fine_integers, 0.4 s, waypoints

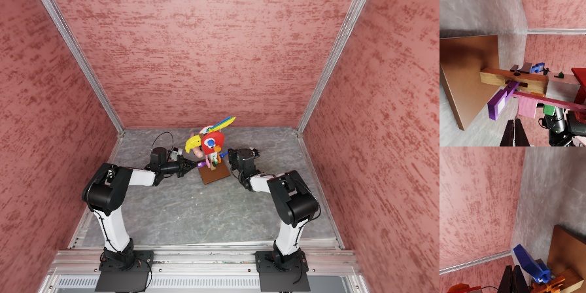R 461 -112 144, 87 37 -31, -29 -11 -95, 0. L 403 64 109, 36 -88 -30, 12 -28 95, 0. Camera -124 -60 889, 64 0 -77, 0 -100 0
46143,-11170,14414,-16337,10870,-7822,0,40318,6369,10932,18478,3667,2677,0

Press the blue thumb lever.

47109,-11654,11915,-16334,10792,-7878,0,40307,6372,10920,18480,3669,2674,0
